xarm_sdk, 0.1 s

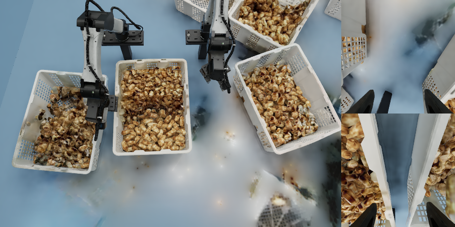R 375 -264 209, -10 -4 -99, -3 -100 5, 69. L 249 228 234, 11 15 -98, 41 -91 -9, 70. Camera 760 9 1292, -31 1 -95, 2 100 1
right.set_servo_cartesian([375.2, -264.5, 209.1, 177.3, 5.4, -2.1])
right.set_gripper_position(627)
left.set_servo_cartesian([249.3, 227.6, 234.1, -174.8, -9.4, 23.6])
left.set_gripper_position(634)

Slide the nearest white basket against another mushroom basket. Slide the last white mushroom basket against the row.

right.set_servo_cartesian([415.3, -302.8, 211.1, 172.8, -5.6, -4.7])
right.set_gripper_position(637)
left.set_servo_cartesian([278.0, 289.3, 238.3, -169.9, -3.4, 24.6])
left.set_gripper_position(637)
